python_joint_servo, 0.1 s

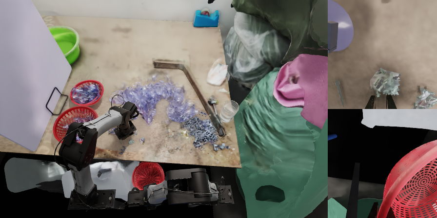R joints 92 112 46 -22 12 -12, 25 0 -75, 21 3 -98, 95 24 21, 10. L joints -25 113 73 -53 -1 -60, 309 136 13, -2 3 -100, 56 -83 -4, 14. Camera -81 -49 957, 51 -2 -86, -3 -100 1
right.servo_j([1.610, 1.961, 0.806, -0.392, 0.218, -0.213])
right.gripper.move(0.010)
left.servo_j([-0.444, 1.967, 1.280, -0.918, -0.021, -1.047])
left.gripper.move(0.014)

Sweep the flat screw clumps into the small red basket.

right.gripper.move(0.002)
left.servo_j([-0.455, 1.953, 1.269, -0.910, -0.004, -1.057])
